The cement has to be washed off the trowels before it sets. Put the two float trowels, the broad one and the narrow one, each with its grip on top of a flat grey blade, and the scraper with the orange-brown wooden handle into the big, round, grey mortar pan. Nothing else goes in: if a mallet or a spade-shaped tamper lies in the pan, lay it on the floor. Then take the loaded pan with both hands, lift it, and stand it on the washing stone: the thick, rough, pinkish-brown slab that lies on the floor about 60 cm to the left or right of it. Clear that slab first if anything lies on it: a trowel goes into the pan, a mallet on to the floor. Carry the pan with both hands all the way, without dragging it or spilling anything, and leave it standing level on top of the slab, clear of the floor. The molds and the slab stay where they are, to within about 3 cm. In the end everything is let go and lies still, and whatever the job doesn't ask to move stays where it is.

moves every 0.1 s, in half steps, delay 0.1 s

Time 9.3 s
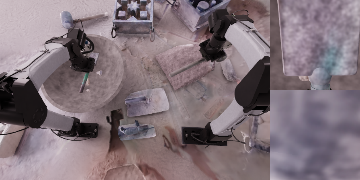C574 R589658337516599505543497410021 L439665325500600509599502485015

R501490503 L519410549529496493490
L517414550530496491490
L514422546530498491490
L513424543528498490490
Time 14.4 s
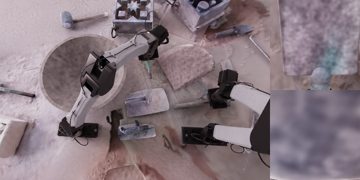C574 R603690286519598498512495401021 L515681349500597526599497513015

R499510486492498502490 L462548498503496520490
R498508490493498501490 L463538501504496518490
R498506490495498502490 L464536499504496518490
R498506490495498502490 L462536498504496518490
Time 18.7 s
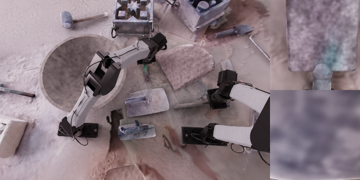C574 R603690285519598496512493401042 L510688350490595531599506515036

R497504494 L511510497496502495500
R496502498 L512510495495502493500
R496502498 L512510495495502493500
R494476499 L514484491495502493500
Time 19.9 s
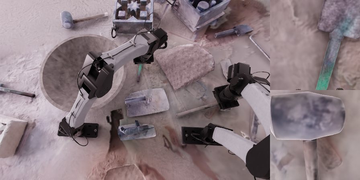C574 R604670283519598495523490403045 L505671341485596523599514505040

R543450548521446495505 L533396443504556480507
R542456549520442497500 L530410439501558480505
R542460549520438497500 L531420442502560479506
R540462548522436496500 L533422443502562476500
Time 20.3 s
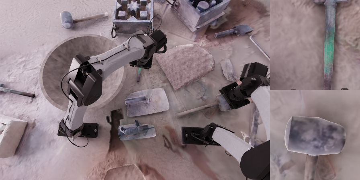C574 R612666287520598505544495410049 L503664330489597520597515479048

R539464550522436496506 L533426443502562476506
R539464550522434496506 L536426442502564476500
R539464550522434496505 L536428442502564476505
R540466553522434496500 L534430441502564476500
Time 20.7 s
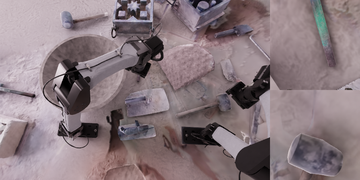C574 R620665289519597516566500425056 L500662319494599516587513452055

R540470553522434496500 L534430441502562476506
R539468555522434496500 L535432439502562476505
R540466553523434494506 L535432439500562475506
R541464556526432494506 L531434437500562475500
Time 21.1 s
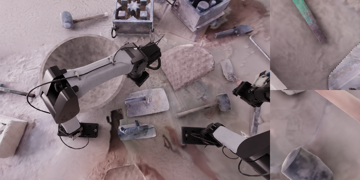C574 R626664293512596525584504446059 L499659309498599512570510429063

R543464555526434494505 L529436436500562475505
R542464557526434494500 L527436433497564476500
R543464555527434492500 L527438433496564478506
R542464554529434493500 L527440433496562478505
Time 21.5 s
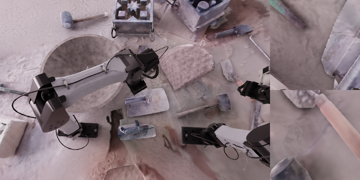C574 R634663296504594534596506471064 L497656300501600507546505412069

R541464551528434494506 L528442435497558476505
R541464551527438492506 L528444443497552476500
R530464546524452493500 L531446460500538475500
R526466541524458493500 L536450476501524473500
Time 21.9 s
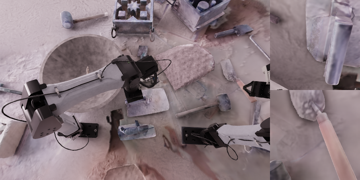C574 R640662300494592539600507498069 L496654291502600502524501403074

R525466538523462494500 L535454485502514474500
R528468537523464494500 L533454488502510476500
R524470536521470495500 L533454488502508476500
R522470535521472495505 L534454491502506474500
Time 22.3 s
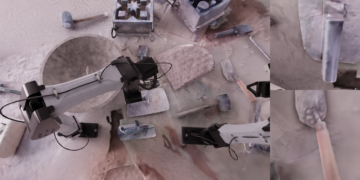C574 R643662302488590542599506514069 L495654291502600501520501402074

R521470534520476497505 L536454492502506474500
R522470535520476497500 L531460494502504479500
R523472533520476497500 L526472498502502483500
R518474530518482496500 L521482502501502489500
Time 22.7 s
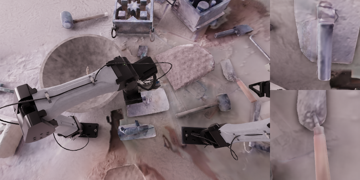C574 R646661303483589543597506525073 L498651289509600501518499402074

R513474527518488496500 L515486506502500492500
R509474525515492497500 L511490506
R507474524514496499500 L504494505
R507474524513498500500 L501496503
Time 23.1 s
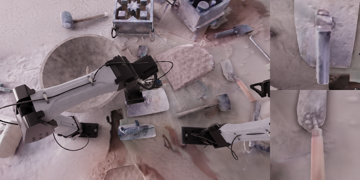C574 R646661303483588543595504530073 L499649289513599501517499402074

R507476524513498500500 L501496503
R505480521512498499500
R501490512508498502500
R501494507
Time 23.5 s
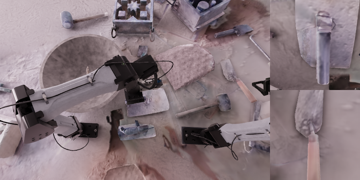C574 R647658306482586548595503530073 L500649289513599501517499402074

R503496504
hold
hold
hold
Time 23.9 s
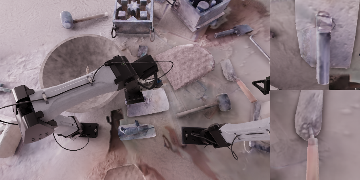C574 R647658307482585549595503531073 L500649289513599501517499402074

hold
R498522504 L505516498
R498542508 L512532495
R493566510497502501500 L513556489500502504500
R477586506494504506500 L506580480497502510500
R469596506493504510500 L495598479494500515500
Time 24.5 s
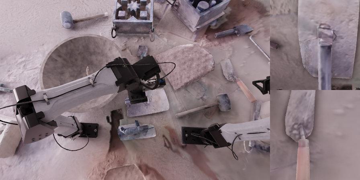C574 R650666309486585551595497530073 L506652289520598505515502401074

R468592508493502510500 L490606481492498519500
R471568503493502510500 L483588484492496519500
R470560500493504510500 L480580487493496517500
R476554503494504506500 L481574490494496515500
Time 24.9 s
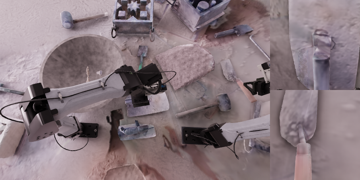C574 R649674311485585551595498530073 L507660288520598504514501401074

R474558502492502507500 L479578489494496515500
R471554498491502509500 L477574488493498517500
R472546497492502507500 L475566487493498517500
R475540496493502505500 L475560487494498515500
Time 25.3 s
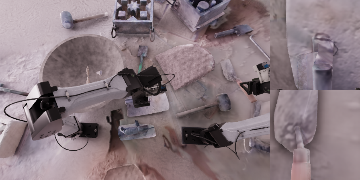C574 R648680312484585551595499530073 L508665289519598504515501401074

R475538496493502505500 L475560487494498515500
R475538496493502505500 L475560487493498517500
R475538496493502505500 L475560487493498517500
R476538494493502505500 L475558487494498515500
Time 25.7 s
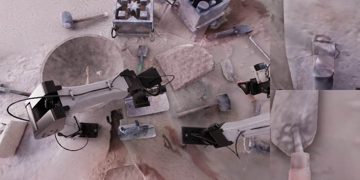C574 R648683314485584552595499530073 L508668289519598504515501401074

R474534493493502505500 L474554486494498515500
R475528491492502507500 L471548487494496515500
R476522490493502505500 L473546488494496515500
R480520491493502505500 L473544488494498515500
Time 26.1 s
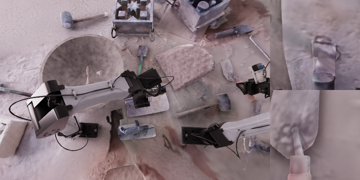C574 R648685314484584551595500530073 L508669289519598504515501401074

R480518491493502505500 L474542486494498515500
R480518491493502505500 L473544488494498515500
R482516491494502503500 L478534490495498513500
R490512493 L488518496499498506500
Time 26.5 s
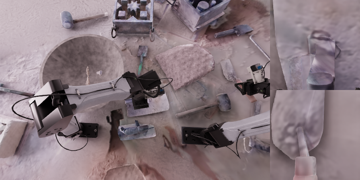C574 R645686313483585550596502529073 L506674287514599501515499401074

R497506496 L495506497
L496502498
hold
hold
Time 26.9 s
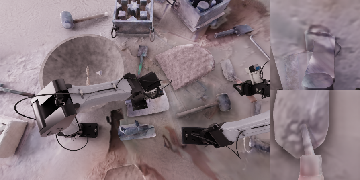C574 R645687313483586549596503529073 L505675287513599501516499401074

hold
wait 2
R500500500500500500460 L502498501500500500460
R500500500500498500460 L502498501500500500460
R500500500500500500460 L502498501500500500460
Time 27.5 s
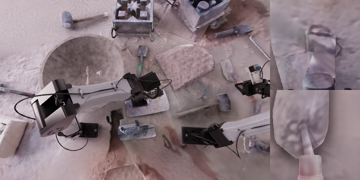C574 R645687313483586549596503529034 L505675287513599501516499401034

R500500500500500500466 L502498501500500500466
R500500500500500500477 L502498501500500500475
R500500500500500500477 L502498501500500500475
R500500500500498500477 L502498501500500500475
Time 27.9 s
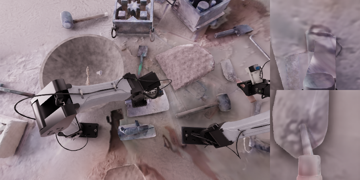C574 R645687313483586549596502529024 L505675287513599501516499401026

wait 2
R500474500 L502474501
R500448500 L502450501
R497408505 L506410506
R502368517508500489490 L514376512504500488490
R495340531514500482490 L513350523507500483490
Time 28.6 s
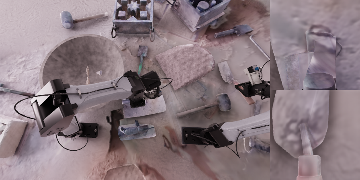C574 R640682309476587543595512529024 L501668285504600498516497401026

R476334537514500482490 L505338530509500480490
R467362532512502486490 L498360533508500481490
R470388527511504488490 L494384533507502483490
R491424518509506491490 L496426525506502485490
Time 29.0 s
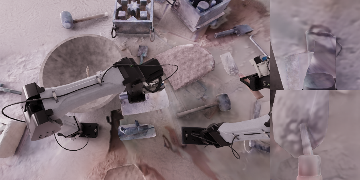C574 R633663313479587545595506532024 L500648288507600499517498401026

R504446514508506493490 L502452517505504487490
R514458512508506493490 L503466511504504488490
R514460512509504491490 L504466509504502488490
R513458514509504491490 L506468510504502488490
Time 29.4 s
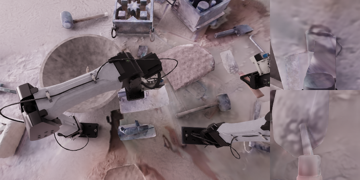C574 R631661313480587544595507530024 L499646289507600500516498401026

R513458514509502491490 L505468512504502488490
R511464513508502493490 L504470509504502488490
R507476508506500497490 L503480504502500492490
R501490503 L503490499
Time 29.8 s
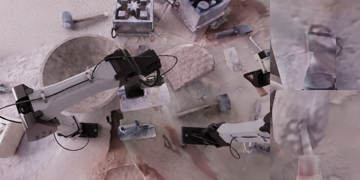C574 R633657314484586548596502529024 L500642290512599502516500401026

hold
hold
hold
hold
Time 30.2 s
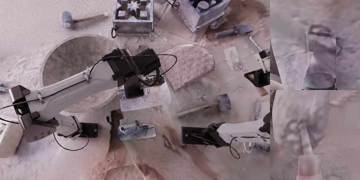C574 R633656314483586548596502529024 L500642290513599502515500401026

hold
hold
hold
hold
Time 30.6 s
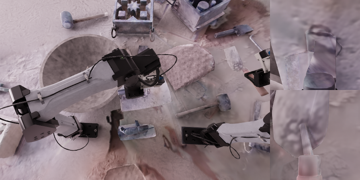C574 R633656315483586548596503529024 L500642290513599502515500401026

hold
R483500502 L479502509500502500490
R467500507500496500490 L460502520500504500490
R442502510500494500490 L436502527499508502490
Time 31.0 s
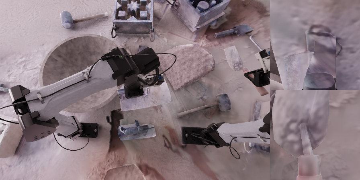C574 R632655316483586549595501530024 L499641292514599502516500401026

R425510510498494504490 L422506524500512504490
R417520503494494506490 L416514521497514505490
R418522501494496508490 L417516519497516505490
R419522502492496507490 L417518519496518507490
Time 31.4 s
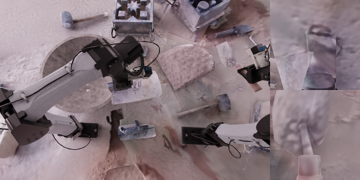C574 R619653320479584550593500538024 L485639300514599503515501401026

R422522501492498507490 L418516517496520507490
R424524502493498505490 L418518517495520504490
R426526499491500504490 L419518516495520504490
R427526497489500503490 L421518517495520504490
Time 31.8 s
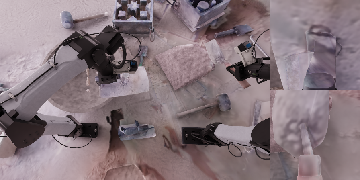C574 R607652322475583550591502542024 L473639306513599503512501401026

R427526497489500503490 L422518515495522504490
R430526499490500502490 L424518516494522503490
R431528497490500502490 L423518513494522503490
R431528497488500501490 L426518515494522503490
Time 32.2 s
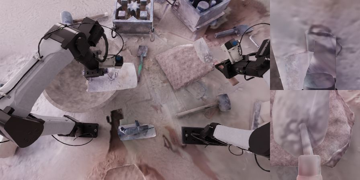C574 R594651325471583548588503547024 L459639312512599503507502400026

R434528496488502501490 L428516516494522503490
R435528499491502500490 L429516519495522502490
R437528498491502500490 L430516524495520502490
R437528498489502499490 L434514530495520502490
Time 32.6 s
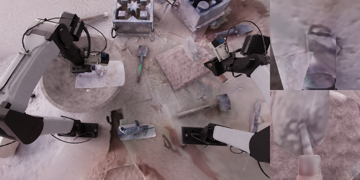C574 R581651328468582547585504552024 L446639316511599502502502400026

R437528498489502499490 L435514533493522501490
R438528501490502497490 L435518533496520500490
R439528504490502497490 L435526533496520500490
R442528507490502497490 L439538533496520500490
